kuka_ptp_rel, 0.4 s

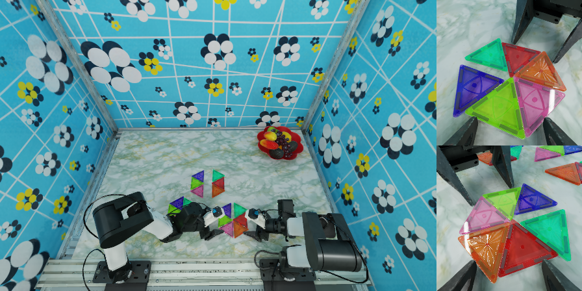R joints -3 80 7 3 -54 -65, 169 -178 14, 24 80 -55, 95 -30 -3, 71. L joints -58 107 29 43 14 8, 176 -53 14, 21 -79 -57, -96 -28 4, 71. Camera -116 -49 898, 64 -1 -77, -1 -100 0

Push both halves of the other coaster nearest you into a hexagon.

R: PTP_REL {A1 -0.04, A2 2.35, A3 1.42, A4 1.13, A5 -0.22, A6 0.13}
R: GRIP(70.8)
L: PTP_REL {A1 1.20, A2 0.54, A3 1.03, A4 -0.55, A5 0.96, A6 0.83}
L: GRIP(71.3)
